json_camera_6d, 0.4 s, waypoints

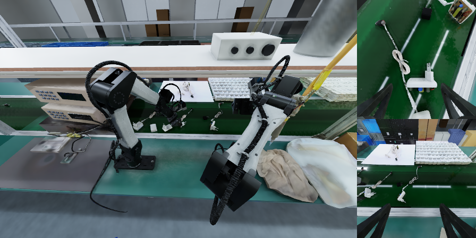R 309 -66 532, 4 -20 98, 100 1 -4, 94. L -5 6 755, 54 43 72, 39 62 -67, 94. Camera 559, -2 -73 -69
{"right": {"position": [0.309, -0.066, 0.532], "rotation": [0.002, -0.979, -0.203, 0.999, 0.010, -0.042], "gripper": 0.094}, "left": {"position": [-0.005, 0.006, 0.755], "rotation": [0.742, -0.649, -0.167, 0.394, 0.624, -0.674], "gripper": 0.094}}

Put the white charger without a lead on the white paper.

{"right": {"position": [0.309, -0.066, 0.532], "rotation": [0.002, -0.979, -0.203, 0.999, 0.010, -0.042], "gripper": 0.094}, "left": {"position": [0.002, 0.021, 0.766], "rotation": [0.746, -0.648, -0.154, 0.400, 0.621, -0.674], "gripper": 0.094}}
